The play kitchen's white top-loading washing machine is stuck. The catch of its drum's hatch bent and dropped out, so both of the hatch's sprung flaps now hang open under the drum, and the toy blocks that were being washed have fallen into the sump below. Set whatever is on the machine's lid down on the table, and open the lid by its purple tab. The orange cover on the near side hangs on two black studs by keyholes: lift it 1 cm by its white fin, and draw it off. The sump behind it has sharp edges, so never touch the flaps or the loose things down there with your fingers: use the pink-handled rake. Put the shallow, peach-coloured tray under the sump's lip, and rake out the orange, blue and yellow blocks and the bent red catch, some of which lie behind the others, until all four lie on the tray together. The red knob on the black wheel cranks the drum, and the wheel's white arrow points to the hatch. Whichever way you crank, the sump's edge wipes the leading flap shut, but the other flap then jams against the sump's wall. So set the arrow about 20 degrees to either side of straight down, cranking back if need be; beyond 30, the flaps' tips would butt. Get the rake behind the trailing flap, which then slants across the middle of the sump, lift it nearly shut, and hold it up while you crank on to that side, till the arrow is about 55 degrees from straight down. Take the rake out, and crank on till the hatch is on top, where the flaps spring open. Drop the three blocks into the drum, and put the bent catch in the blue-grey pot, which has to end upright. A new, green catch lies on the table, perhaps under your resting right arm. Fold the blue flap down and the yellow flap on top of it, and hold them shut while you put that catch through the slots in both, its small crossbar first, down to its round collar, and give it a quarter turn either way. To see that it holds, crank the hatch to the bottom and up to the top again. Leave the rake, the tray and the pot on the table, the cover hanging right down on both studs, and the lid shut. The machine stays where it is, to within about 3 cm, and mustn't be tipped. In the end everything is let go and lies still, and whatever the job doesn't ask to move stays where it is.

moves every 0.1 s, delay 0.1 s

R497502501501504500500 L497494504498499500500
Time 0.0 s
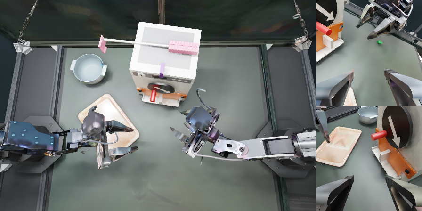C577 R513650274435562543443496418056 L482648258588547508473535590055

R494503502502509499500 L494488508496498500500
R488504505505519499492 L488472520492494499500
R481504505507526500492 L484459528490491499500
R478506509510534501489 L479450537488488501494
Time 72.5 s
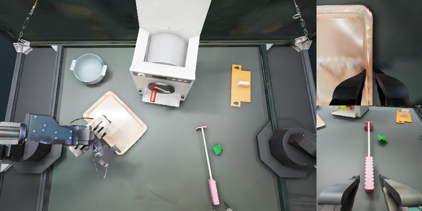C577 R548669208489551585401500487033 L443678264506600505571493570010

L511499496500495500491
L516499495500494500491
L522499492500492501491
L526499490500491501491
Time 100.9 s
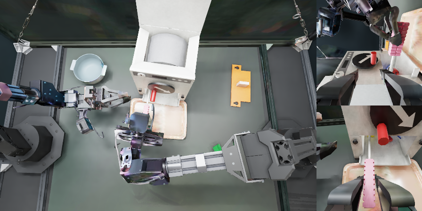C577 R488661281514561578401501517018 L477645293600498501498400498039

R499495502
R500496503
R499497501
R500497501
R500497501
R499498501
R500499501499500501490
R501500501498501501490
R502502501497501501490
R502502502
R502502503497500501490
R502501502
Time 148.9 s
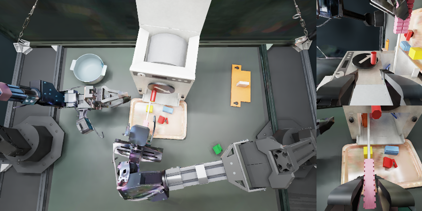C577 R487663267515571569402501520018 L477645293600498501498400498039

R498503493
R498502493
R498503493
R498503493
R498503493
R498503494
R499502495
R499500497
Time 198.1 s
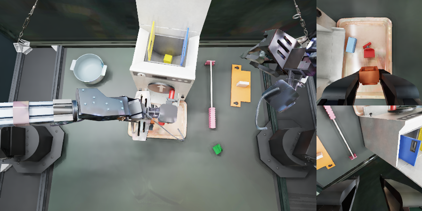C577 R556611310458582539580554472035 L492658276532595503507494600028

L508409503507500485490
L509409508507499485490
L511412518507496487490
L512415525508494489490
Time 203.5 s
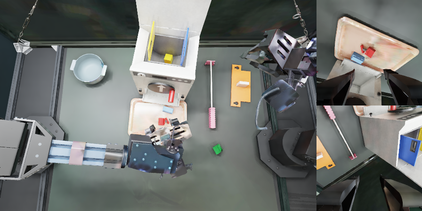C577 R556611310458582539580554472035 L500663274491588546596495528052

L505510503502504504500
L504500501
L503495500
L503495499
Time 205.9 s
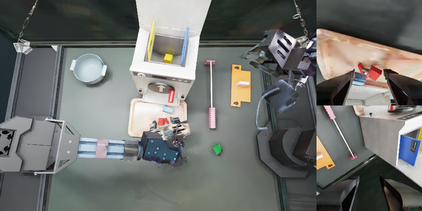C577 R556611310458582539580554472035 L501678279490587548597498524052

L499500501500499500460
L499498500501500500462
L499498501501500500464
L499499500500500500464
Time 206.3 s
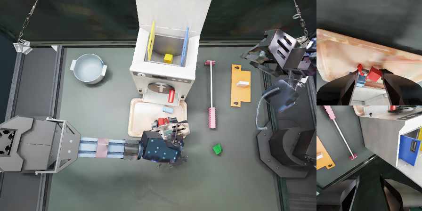C577 R556611310458582539580554472035 L501678279489587548597499524037

L500498500500499500464
L500494498
L499488498
L496477494499501500490
L493465491498503499490
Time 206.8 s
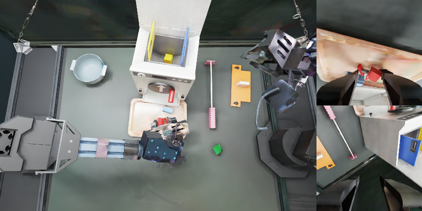C577 R556611310458582539580554472035 L500677279487587548597501525037

L478452489496507499490
L463448488493510501490
L446451493491512501490
L436456500489512500490
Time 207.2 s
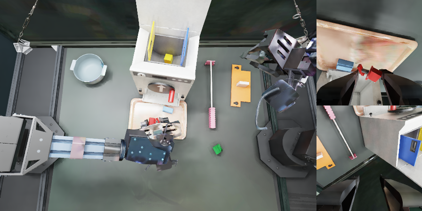C577 R556611310458582539580554472035 L488663277489590543599505514037

L431465513489509498490
L430471525489505496490
L432481538490497495490
L435487545491492495490
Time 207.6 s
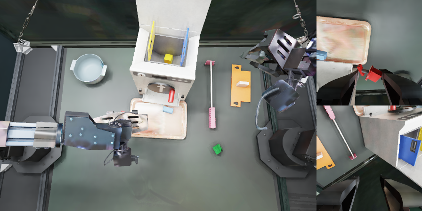C577 R556611310458582539580554472035 L464653284495595531600504505037

L441495552492487495490
L444500556493484495490
L449505560495481496490
L453508563495479497490
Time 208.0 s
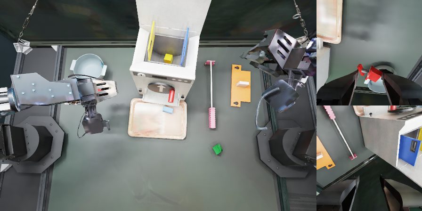C577 R556611310458582539580554472035 L444652305495597523597499523037

L460512561496480497490
L464516560496481498490
L476521547498486498490
L484525537499490498490
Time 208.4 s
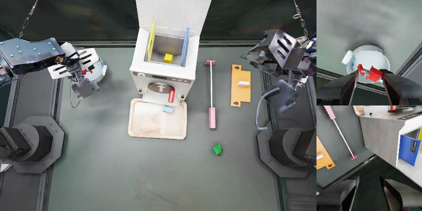C577 R556611310458582539580554472035 L429658325493598517589499545037

L495530520499495499490
L499533510
L501533503
L500532499
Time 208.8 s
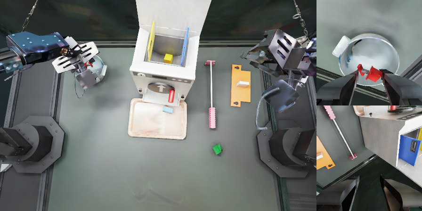C577 R556611310458582539580554472035 L428669331494598517588497548037

L498525499
L498519498
L498512499
L498507498
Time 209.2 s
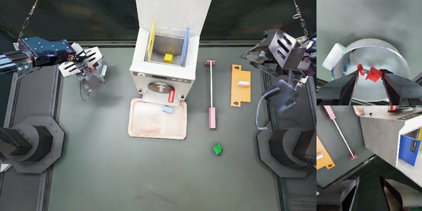C577 R556611310458582539580554472035 L429675331494598517588497548037

L498504498
L498503497
L497503497
L498503497
L498503498
L498503498
L498503498
L498503498
L498503498
L499502498
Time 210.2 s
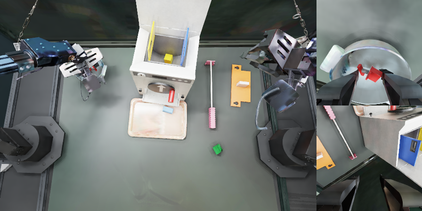C577 R556611310458582539580554472035 L428676331494598516588498548037

L498501498
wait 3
L500500500500500500514
L500500500500500500514
L499500500500500500511
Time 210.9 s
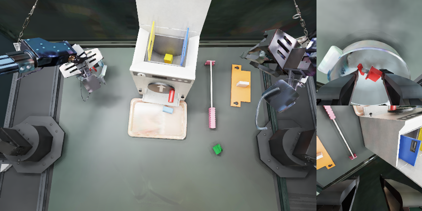C577 R556611310458582539580554472035 L428676330493598516588498548048

hold
hold
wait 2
L501493500
L501487500
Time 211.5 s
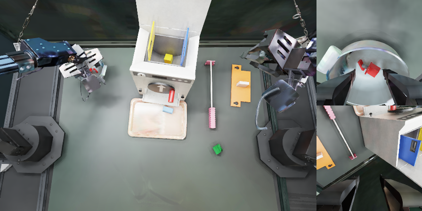C577 R556611310458582539580554472035 L428676330493599516587499549049

L502472501
L504458503
L508450499502503498500
L513448493503506498500
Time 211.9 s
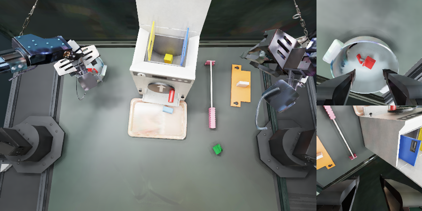C577 R556611310458582539580554472035 L426666329492599515587500549049

L526456480505512498500
L536465468505518499500
L549476458507525500500
L553484452508527500500
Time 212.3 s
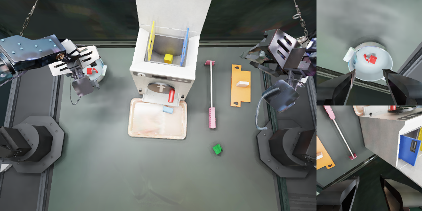C577 R556611310458582539580554472035 L436654320495598521595498531049

L557491449508528500500
L557494451508527500500
L561499455508525500500
L566502459508523500500
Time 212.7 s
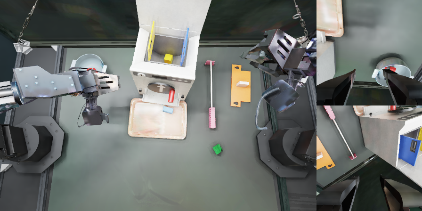C577 R556611310458582539580554472035 L456653303502595530600498499049

L569506464508519500500
L571509467509517499500
L573513473509514498505
L575516476509512497505
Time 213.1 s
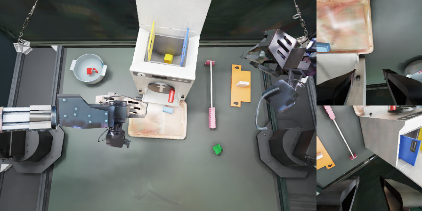C577 R556611310458582539580554472035 L479657292508592539598501478051

L570517483508508496500
L565517488507506496500
L549512492506504496500
L537506494504503496500
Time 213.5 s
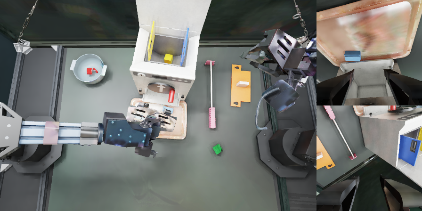C577 R556611310458582539580554472035 L500665288513588546596501471054

L523500495502502497500
L515496496501502497500
L509493496501501497500
L507493496
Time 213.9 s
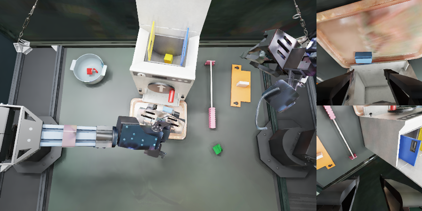C577 R556611310458582539580554472035 L504667288514587547595501470054

L507493495
L507494495
L507493495
L507493495
L507493495
L507493495
L507493495
L507493495
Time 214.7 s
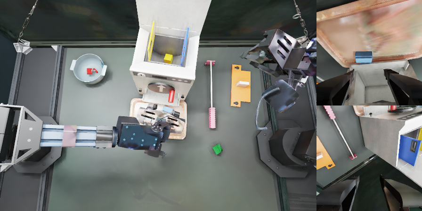C577 R556611310458582539580554472035 L504666288514587547595500470054

L506494496
L504495497
L505495497
L504495498
L504495497
L504495497
L504495497
L504495497
L504495497
L504495497
L504495497
L504495498
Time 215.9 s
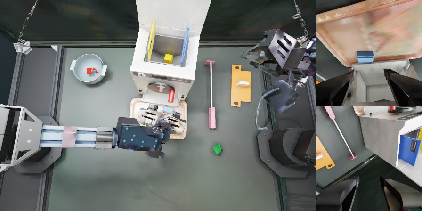C577 R556611310458582539580554472035 L505666287515587547595500470054

L504496498
L503496498
L503496499
L503496499
L503496499
L503496499
L503496499
L504496498
L504496498
L503497498
L503496499
L502497499
L504500499
L504503500
L506510502
L507516504
L507519506
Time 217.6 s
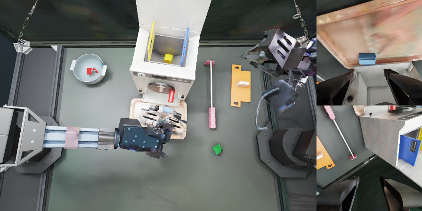C577 R556611310458582539580554472035 L506669287516587547595500469054

L507520509
L506516510
L505513511
L504508508
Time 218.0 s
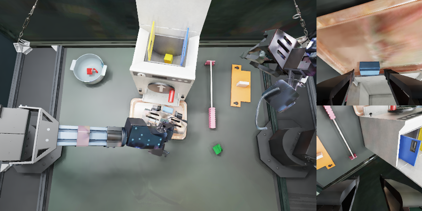C577 R556611310458582539580554472035 L507676289516587547595500469054

L504504507
L503501505500499499460
L503499504500499499460
L503498502500499499460
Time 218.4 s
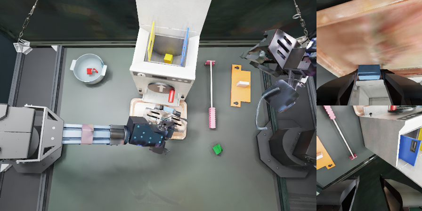C577 R556611310458582539580554472035 L508678290516587547595500469038

L502498502500499499463
L501498503500499499463
L501498502500499499463
L501493501
L500489501
L498475496
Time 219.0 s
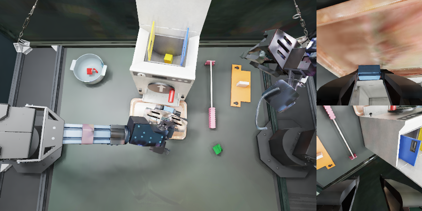C577 R556611310458582539580554472035 L508678290515587547595500470038

L497461494499499497490
L495443490498497492490
L491433486498495489490
L485428484497492487490
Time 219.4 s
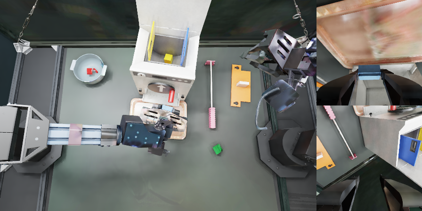C577 R556611310458582539580554472035 L506663288518586547596494474038

L483423483495489484490
L482421486494486481490
L482421491493484480490
L484424498491480479490
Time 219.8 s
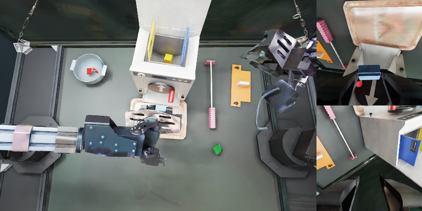C577 R556611310458582539580554472035 L500638284528585545596473491038

L487424504489477478490
L494428517488472478490
L498434528487468479490
L503449544487464481490
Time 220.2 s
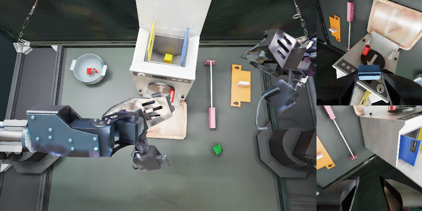C577 R556611310458582539580554472035 L497615287534583544584452526038

L508462553487462483490
L514483560488465488490
L517497561489468490490
L515510556492476493490
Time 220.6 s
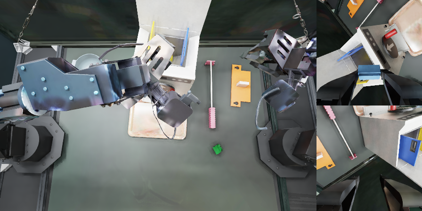C577 R556611310458582539580554472035 L500607306529584546554447565038

L513517550495483495490
L510521540498491497490
L508522532499496498490
L506515522
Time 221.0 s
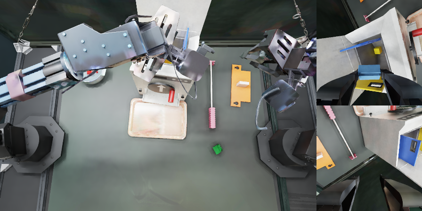C577 R556611310458582539580554472035 L503615320524586546543448574038

L504510516
L502505508
L501502504
L501501502
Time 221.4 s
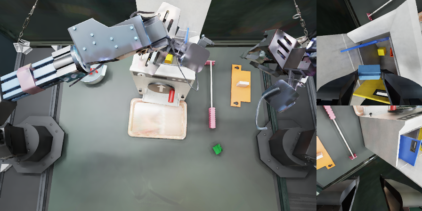C577 R556611310458582539580554472035 L504617324525585546542448575038

L500501502
L500500502
L500500502
L500501502
L500501502
L500500502
L500500502
L499500502
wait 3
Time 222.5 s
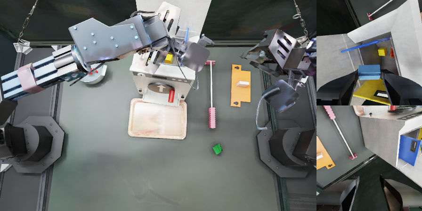C577 R556611310458582539580554472035 L504618324525585546542448574038

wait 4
L500498500
L500498500500500499514
L500498500500500499514
L500497500500500499511
L499497501
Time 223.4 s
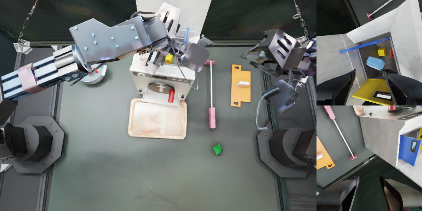C577 R556611310458582539580554472035 L505618324525585546542448574050

L500498500
L500498500
L500497499
L498493495
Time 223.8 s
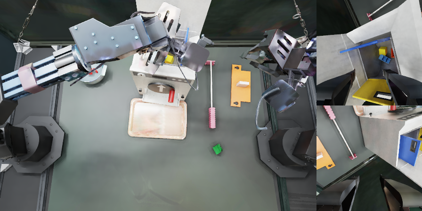C577 R556611310458582539580554472035 L505618324525585546542448574050

L498489491
L497479480501501500500
L497470469501503500500
L502465458502511500500
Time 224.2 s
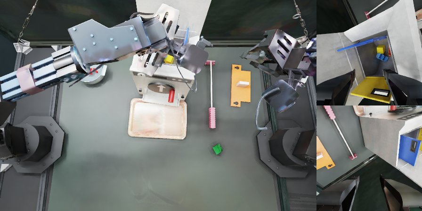C577 R556611310458582539580554472035 L503616320523586545544450574050

L505467454504518502500
L509477453506528505500
L513486452507534507500
L516499452508538509500
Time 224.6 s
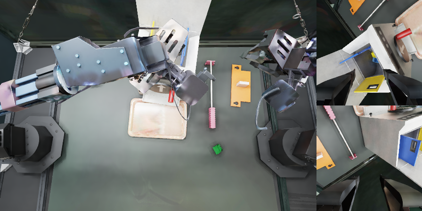C577 R556611310458582539580554472035 L506610305530586542568450554050

L518507452508539509500
L521515451508539510500
L522519450509539510500
L525529450509539512500
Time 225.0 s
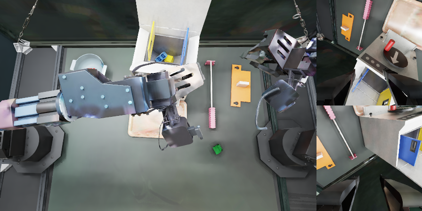C577 R556611310458582539580554472035 L513613290538586535590457508050

L528540449509539513500
L531547448509539513500
L532549448510538513500
L532553450510537512500
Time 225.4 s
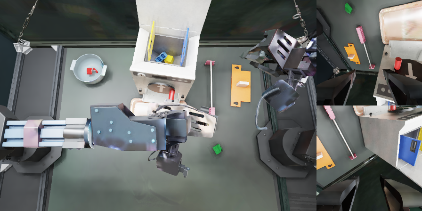C577 R556611310458582539580554472035 L524628274538588527588475459050

L534552450509536510500
L535553453508534508500
L535553454507531507500
L533552461507527506496
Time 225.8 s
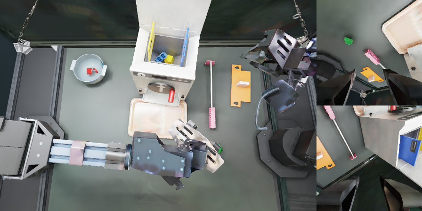C577 R556611310458582539580554472035 L536648260537590521564492424050

L531551466506523504500
L526544477503516502500
L521537486502510501500
L515524494501505500500
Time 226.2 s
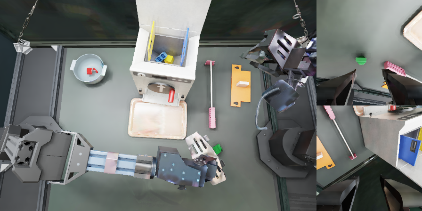C577 R556611310458582539580554472035 L545665252537591519546499411047

L511515496
L507505497
L504499496
L503497498
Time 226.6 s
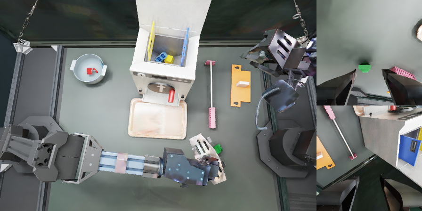C577 R556611310458582539580554472035 L547670251537591518545500411047

L502496498
L502496498
L502497497
L502497498
L502496498
L502496497
L501498497
L501498497
L502496497
L501497498
L501498498
L501497497
L501496498
L501496497
L502496497
L501497498
L501496497
L501496498
L501497498
L502496498
L501497497
L501497498
L501496498
L502496497
L501497498
L503499498
L504501497
L507505498
L510507498
L508504498
